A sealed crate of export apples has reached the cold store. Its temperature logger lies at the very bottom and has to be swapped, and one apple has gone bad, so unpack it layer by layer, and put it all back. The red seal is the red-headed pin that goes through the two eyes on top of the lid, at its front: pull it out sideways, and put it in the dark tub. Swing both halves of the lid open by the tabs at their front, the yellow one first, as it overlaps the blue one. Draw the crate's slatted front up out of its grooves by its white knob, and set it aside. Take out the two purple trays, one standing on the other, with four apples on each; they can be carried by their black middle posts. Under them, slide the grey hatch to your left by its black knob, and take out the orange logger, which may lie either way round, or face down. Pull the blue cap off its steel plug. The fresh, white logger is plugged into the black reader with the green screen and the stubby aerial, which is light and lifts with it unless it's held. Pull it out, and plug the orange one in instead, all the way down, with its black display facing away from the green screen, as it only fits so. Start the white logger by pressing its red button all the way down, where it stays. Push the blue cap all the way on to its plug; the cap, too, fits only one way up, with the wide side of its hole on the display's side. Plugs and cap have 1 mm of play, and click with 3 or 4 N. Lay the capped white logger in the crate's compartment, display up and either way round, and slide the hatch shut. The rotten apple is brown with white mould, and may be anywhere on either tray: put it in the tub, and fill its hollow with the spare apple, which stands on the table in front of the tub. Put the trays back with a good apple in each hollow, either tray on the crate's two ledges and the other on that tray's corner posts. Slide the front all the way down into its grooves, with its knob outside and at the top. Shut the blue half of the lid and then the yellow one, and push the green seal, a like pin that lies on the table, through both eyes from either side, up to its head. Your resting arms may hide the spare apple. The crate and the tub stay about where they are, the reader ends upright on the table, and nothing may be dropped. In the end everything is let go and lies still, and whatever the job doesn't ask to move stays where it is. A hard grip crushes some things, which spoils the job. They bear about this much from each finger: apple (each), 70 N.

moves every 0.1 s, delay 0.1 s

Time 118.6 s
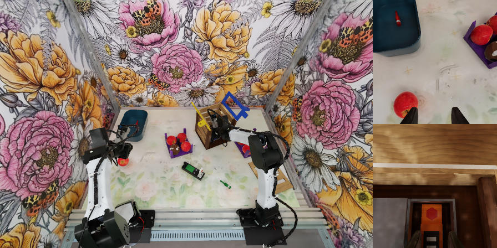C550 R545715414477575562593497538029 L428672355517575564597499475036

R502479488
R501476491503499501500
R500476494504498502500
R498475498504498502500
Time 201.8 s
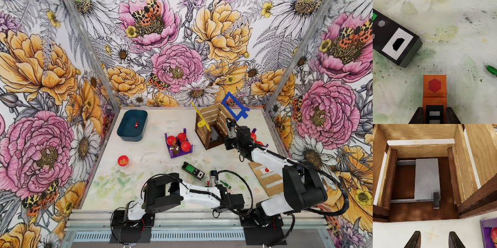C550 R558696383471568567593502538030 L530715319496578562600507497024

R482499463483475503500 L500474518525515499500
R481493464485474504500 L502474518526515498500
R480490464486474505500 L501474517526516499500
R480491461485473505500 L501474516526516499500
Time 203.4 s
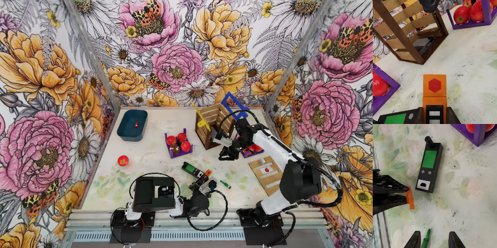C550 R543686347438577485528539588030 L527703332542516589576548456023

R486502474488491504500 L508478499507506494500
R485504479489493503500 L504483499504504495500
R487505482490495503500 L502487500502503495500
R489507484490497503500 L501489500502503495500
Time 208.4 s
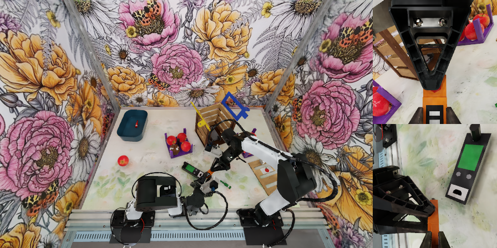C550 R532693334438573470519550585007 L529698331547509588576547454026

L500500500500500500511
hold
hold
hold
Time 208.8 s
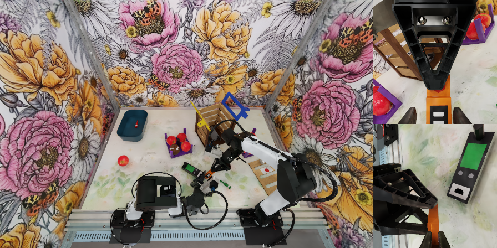C550 R532693334439573470517550585008 L529698332547509588576547455039

L493501487
L485501475498500499500
L476502466
L470504467494499497540
L464511474492497496540
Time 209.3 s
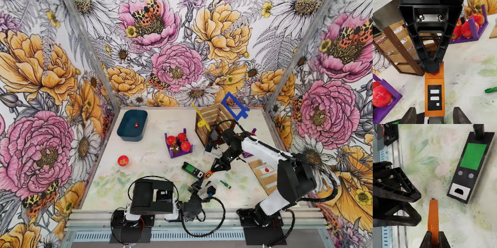C550 R532693334439573470517550585008 L525698322549510586575545452058

L459517479489496496523
L469516486492496497500
R495499500504496499500 L467517488491496498500
R492499498508491498500 L463519488490495498500
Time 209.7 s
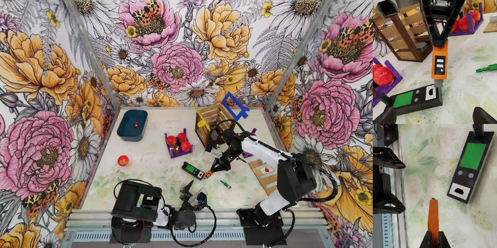C550 R532693334439573469518550585008 L516701316549516586578535449081

R490498498510488498500 L459519486489496498500
R488497499513484498500 L454517494488495499500
R489497500515482497500 L448517503487494501500
R491499499513484497500 L452516508490494503500
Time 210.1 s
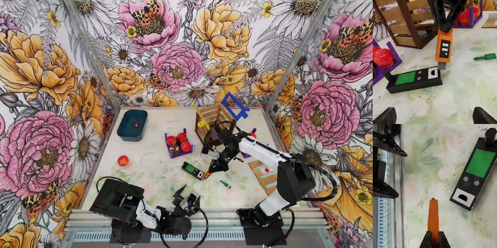C550 R528692332444577470507541591008 L505702312549523584582521447081

R494502498512485496500 L454515514490496505500
R496504498511486495500 L456514520489497508500
R495503499511485494500 L456510524488497508500
R495501500513484494500 L461508526487498509500
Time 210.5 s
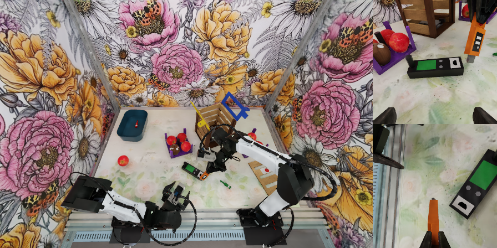C550 R526691331449581471496532595008 L494700317546530584586511450081

R496501501514484494500 L465513527486501514500
R499503500513486494500 L471518522487504517500
R500502501515485493500 L480518521484507519500
R501500502517484492500 L490515522480509519500
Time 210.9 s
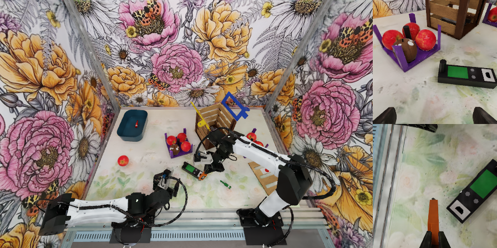C550 R524691330456586474484521597008 L482697329538539584591502458081

R502498503515487494500 L499507515483510514500
R504496504517487494500 L509501517482511511500
R507494505519486493500 L514502519479512510500
R507491505523484493500 L511499531476507511500
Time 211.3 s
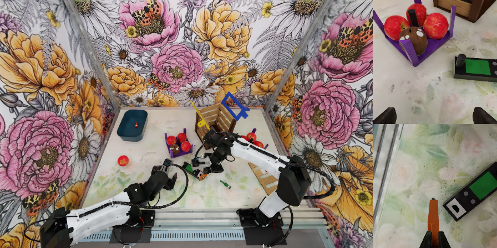C550 R524692329465592481473509596008 L478699338532558575590506457081

R508489506524483492500 L512496534475507510500
R507490509523483492500 L512496531475507509500
R506493511521482491500 L509496530475506508500
R503494512518480490500 L506499529473505509500
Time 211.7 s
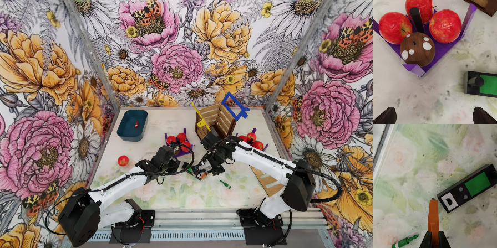C550 R525690329474596495456492589008 L481695355524579557590504457081

R500494513516479489500 L503502527472504510500
R496496514512477487500 L501503526471504511500
R495502514508476485500 L499503522471503511500
R498506511504482487500 L497506508477503509500
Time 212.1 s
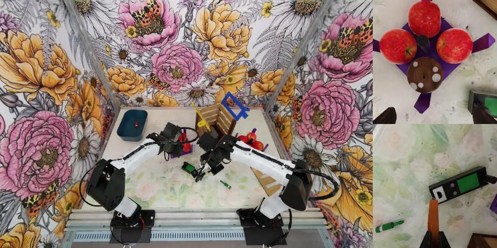C550 R523688332482598503438486577008 L484693371516591538591501458081

R500506508502483487500 L496517499480503507500
R501504506501483488500 L495525492483503506500
R498502507501483489500 L498528499485503505500
R499504505501486490500 L499523502489503504500
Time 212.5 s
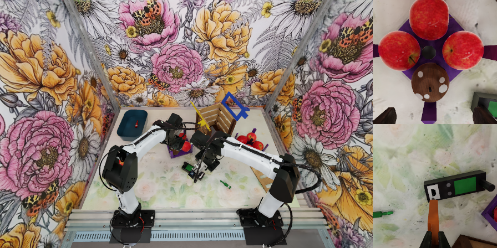C550 R520688335489599503427490567008 L483697373511596524591501458081

R502509503501489491500 L499514500493503502500
R503512502501491492500 L499506497495503501500
R503513502500492492500 L499504497496502500500
R502514502500493493500 L500503497496502501500
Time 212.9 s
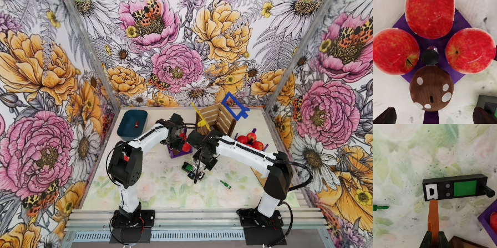C550 R520690336494600502421494561008 L483700374509597521591500458081

R501514503500493493500 L500503497497502501500
R500513503501493494500 L500504497497502501500
R500513503501494495500 L499505497497502501500
R500510503501495496500 L500505497497502500500
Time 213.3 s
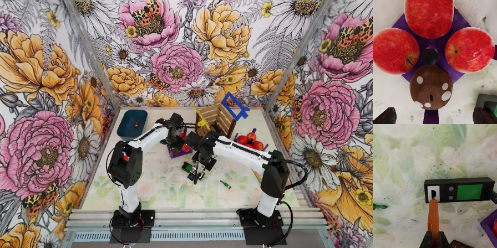C550 R520693336497600501419497559008 L483699374509598520590500457081

R500508503501496496500 L500503499
R501508502501496496500
R501508502501497496500
R501507502501497496500
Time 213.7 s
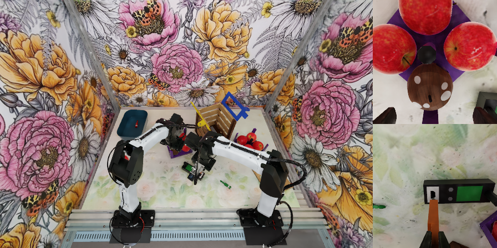C550 R520693336497600501418497557008 L483701373510598517590499456081

R501507502501497496500
R501506502501498497500
R501503502
hold
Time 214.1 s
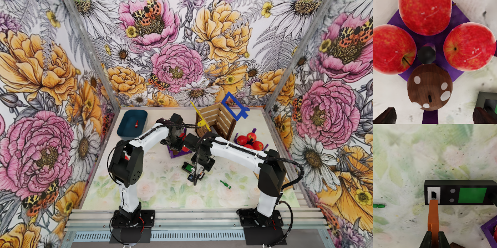C550 R520695336500600502417499556008 L483700373510598517590499455081

hold
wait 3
R500501499 L498508502500499500500
R499503499499500499500 L495517504
R499505499 L496525505500498500500
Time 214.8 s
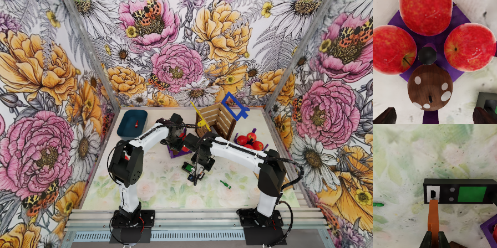C550 R520695337500600503417499555008 L483701374510598518590499456081

R499506498498499498500 L498532503
R499506498 L501534502
R498506499 L503533504
R498506499498499498500 L502523503
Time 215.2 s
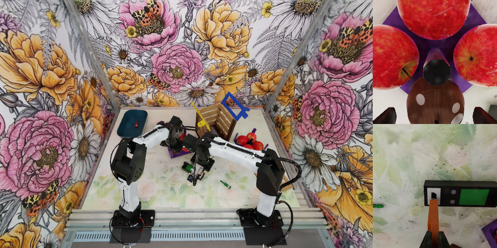C550 R520697337502600502416501555008 L482710375509598517590499457081

R498506499 L502514501
R498504499 L501506499501500500495
R498501499 L500505498500500500495
L499505496500500501490
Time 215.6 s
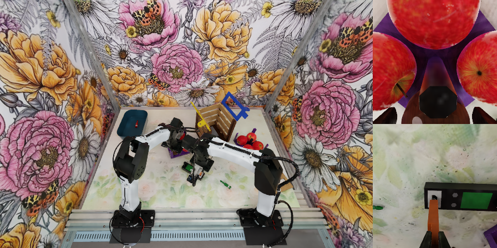C550 R520698336503600501416503554008 L483712377510598518590499457077

L499505495499500501490
L499505495499500501490
L499502497500500500490
L500501499500500500490
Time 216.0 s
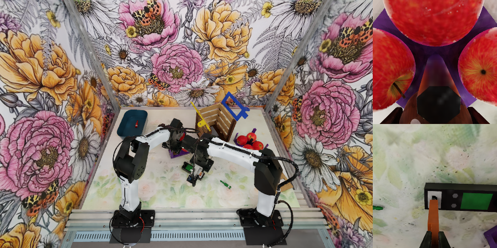C550 R519699336503600500416503554008 L483713376510598518590499457064

L499500499500500500490
L500500499500500500495
L499500499500500500495
L500500499500500500495
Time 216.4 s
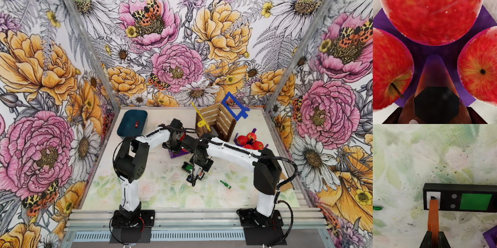C550 R519699336503600500416503554008 L483713376510598517590498457063

L499500499500500500505
L499491499
L499482499
L500471499
L500462500
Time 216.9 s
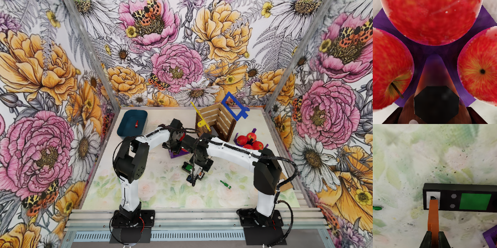C550 R519699337503600500416503554008 L483713376510598517590498457063

L501462501
L501461503
L501463503503500499500
L501464503503500499500
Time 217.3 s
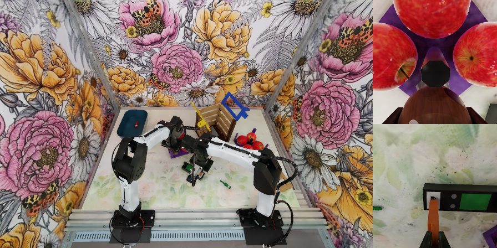C550 R519699336503600500416503554008 L482707375509599515590498457063

L502466503503500499500
L502468504504500499500
L501469504504500499500
L501470504504500499500
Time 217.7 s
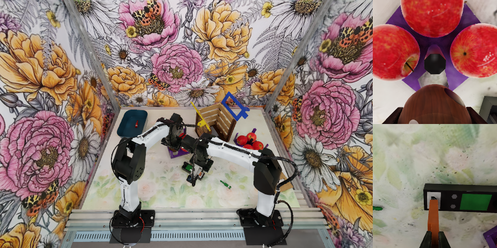C550 R519699336503600500416503554008 L482703375508599514590498457063

L501470505504500498500
L501470505504499498500
L501473505505500498500
L502476504505500498500
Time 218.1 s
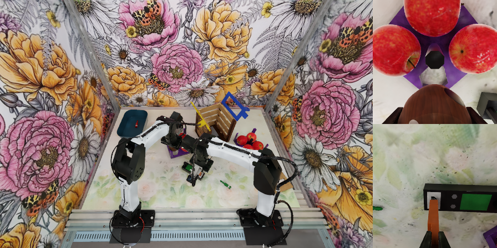C550 R519699336503600500416503554008 L482701375508599513590498457063

L502478504505500498500
L502479505504500498500
L502480505504500498500
L502480505504500498500
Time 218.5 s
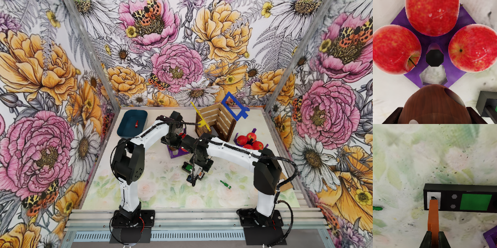C550 R519699336503600500416503554008 L482699374508599514590498457063

L502482505504500498500
L501487503503500499500
L500495501
hold
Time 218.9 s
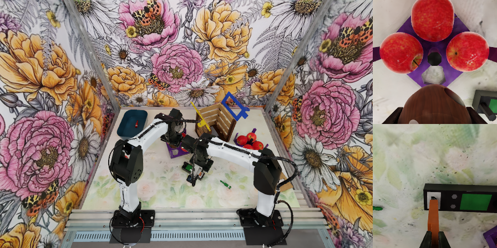C550 R519699336503600500416503554008 L483694376510598518590498457063

L499503500
L500503500
L500502500
L500502500
L499502501
L499502500
L500502500
L500502500
L500502500
L500502500
L500502500
L500502500
L500502500
L500502500
L500502500
R500502501 L487501508500497498500
R499505501499500499500 L475499515500494497500
R499507501 L465498521499492495500
R499507501 L462497524500491494500
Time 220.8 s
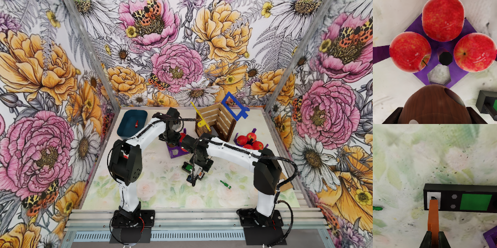C550 R519699336504600500416503554008 L478694378510598518592498461063

R499505501 L466496524500493493500
R499503501 L470496522500495493500
R499503501 L471497522499495493500
R499503501 L469497522499495492500
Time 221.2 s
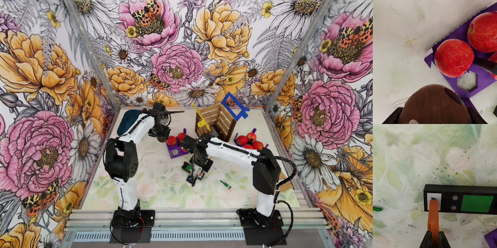C550 R519699336504600499416504554008 L464693386511597520596495473063

R499503501 L469497521499495492500
R499503501 L468497520499495493500
R499502501 L469496519499496493500
L470496517499496494500
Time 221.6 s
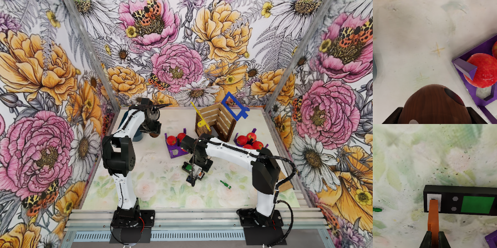C550 R519700336505600499416504554008 L449692394514596522598489483063

L468496514500498496500
L466496512500499497500
L466496511500500498500
L464496510501502501500
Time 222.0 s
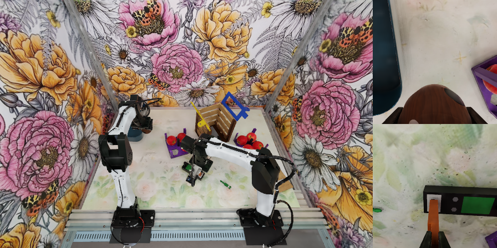C550 R519700336505600499416505554008 L438690399514596524599488488063

L463496507502504503500
L464496504502505504500
L461497507502505507500
L459498510503506509500
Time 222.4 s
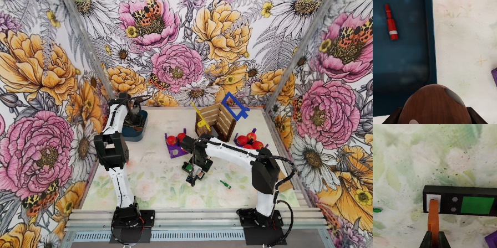C550 R519700336504600499416504554008 L424688402510596527599493488063

L463501511503506508500
L472511518503506509500
L479520526503506510500
L486523529504506509500
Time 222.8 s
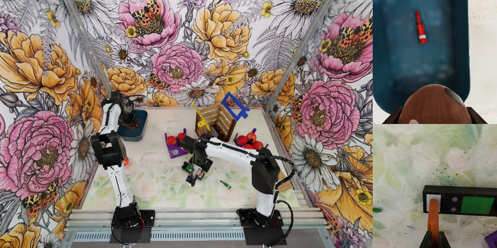C550 R519700336504600499416504554008 L414689405504596529599501485063

L491530524504505506500
L496530518504504504500
L499531514504503503500
L500524510503503502500
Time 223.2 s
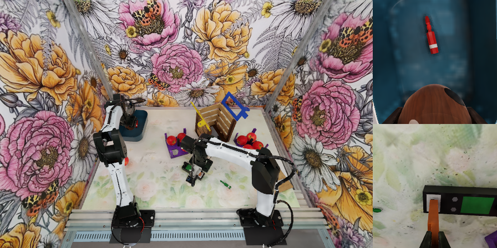C550 R519700336504600499416504554008 L410697410499596530598507482063

L501522510503502501500
L502520509503502501500
L502522507
L503521505
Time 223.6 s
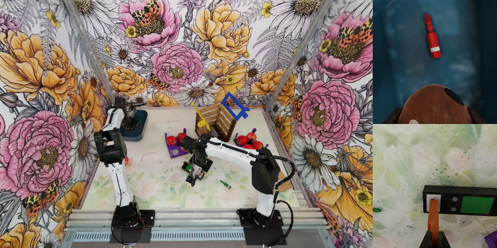C550 R519700336504600499416504554008 L410703411498595531598508482063

L503518506
L503517506
L504518505
L504518503
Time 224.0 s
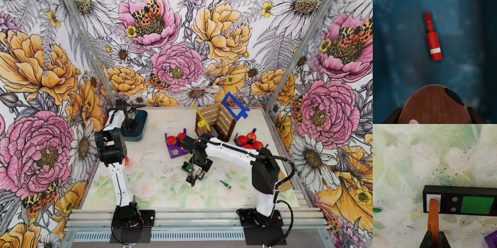C550 R519700336504600499416504554008 L410707411497595532598509482063

L504519503
L504515503
L504512503
L504510502
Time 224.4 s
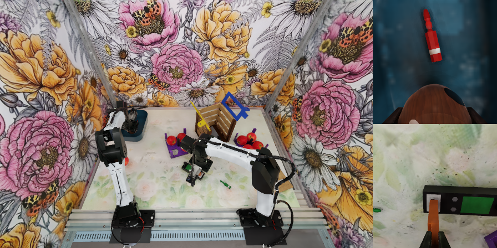C550 R519700336504600499416504554008 L409709411497595532598509482063

L504510502
L504510501
L504508501
L503505501
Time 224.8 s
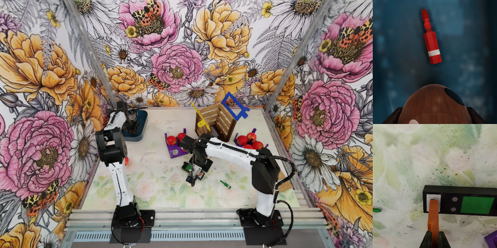C550 R519700336504600499416504554008 L410711412497595532598509481063

L502502501
hold
hold
hold
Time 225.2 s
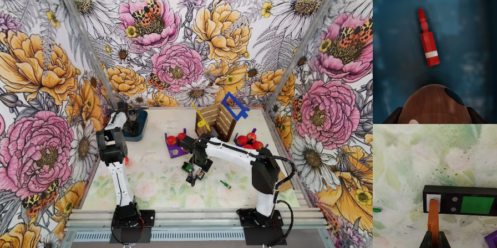C550 R519700336504600499416504554008 L410711412497595532598509481063

hold
R502505500501500501500 L501500499500500499518
R503510499502500503500 L501500499499500499518
R506516497500500501500 L501500499499500499512
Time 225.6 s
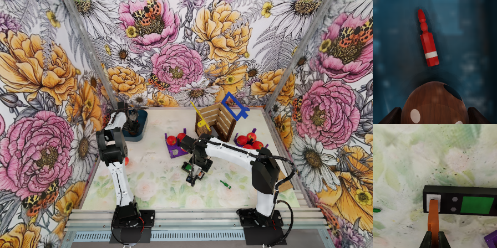C550 R519701337504600499416504554008 L410711412498595532598509480079

R508519495498500498500
R507517495497500497500 L500485498
R507516494497500497500 L500470498
R507516494497500497500 L499456499
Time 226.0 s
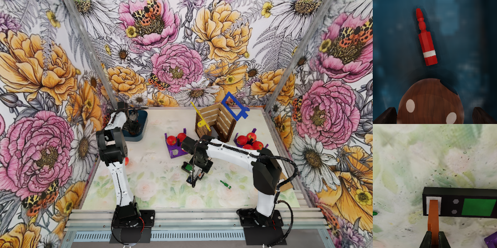C550 R519702336502600500416502554008 L411709412498595531598508480080

R507516494497500496500 L499462499
R508516494497500496500 L497471484502495500507
R508516494496500496500 L495479469503490499507
R508516494497500496500 L492479457507489497500
